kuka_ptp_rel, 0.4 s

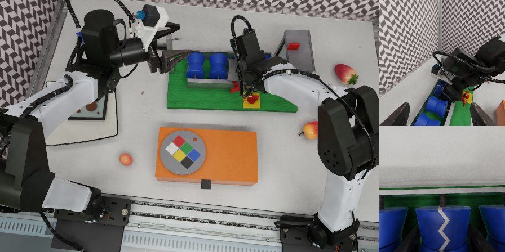R joints 31 123 84 -20 16 22, 466 -76 47, 58 3 -82, 6 -100 0, 57. L joints -9 90 51 26 54 10, 392 104 260, 44 -89 -11, -90 -44 0, 70. Camera -11 50 799, 33 2 -94, 10 -99 1

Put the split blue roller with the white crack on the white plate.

R: PTP_REL {A1 -0.80, A2 2.94, A3 9.00, A4 -11.64, A5 -2.32, A6 0.63}
R: GRIP(15.7)
L: GRIP(69.8)
